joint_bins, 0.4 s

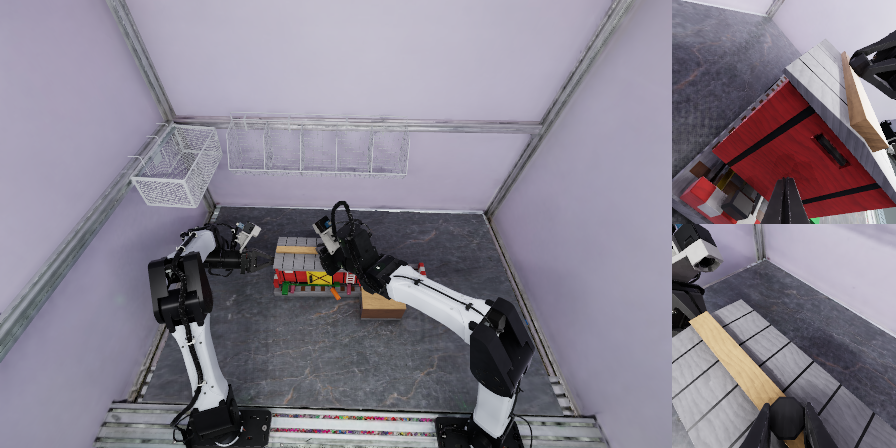R joints 45 110 88 -8 -1 -1, 407 97 204, 61 61 -51, 71 -70 1, 22. L joints 16 129 96 -80 74 70, 407 251 132, 17 -95 -26, -67 -30 67, 0. Camera -51 50 859, 64 1 -77, 3 -100 1

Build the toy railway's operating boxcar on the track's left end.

128 128 129 126 127 129 158 128 128 128 128 128 128 0
